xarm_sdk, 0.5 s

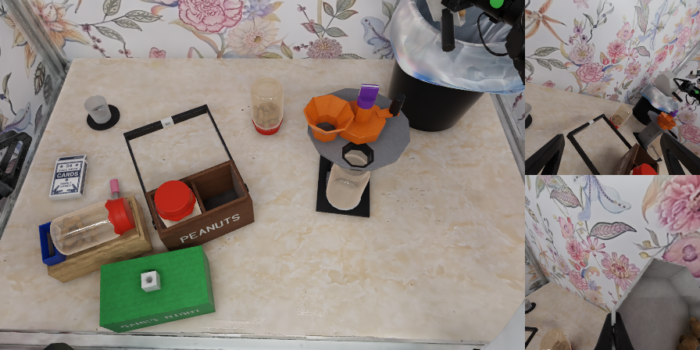R 580 -249 387, 83 56 -4, 55 -83 -14, 3. L 323 392 261, 86 -51 7, -46 -70 55, 92. Camera 3 -1 710, 51 3 -86, 3 -100 -2
right.set_servo_cartesian([580.2, -249.1, 386.6, -106.3, -81.8, -40.1])
right.set_gripper_position(30)
left.set_servo_cartesian([323.0, 391.8, 260.6, 82.7, -56.5, 65.6])
left.set_gripper_position(823)

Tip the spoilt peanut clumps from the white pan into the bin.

right.set_servo_cartesian([574.4, -273.8, 423.6, -47.7, -72.2, -101.7])
right.set_gripper_position(0)
left.set_servo_cartesian([323.0, 391.6, 260.6, 82.7, -56.4, 65.5])
left.set_gripper_position(818)
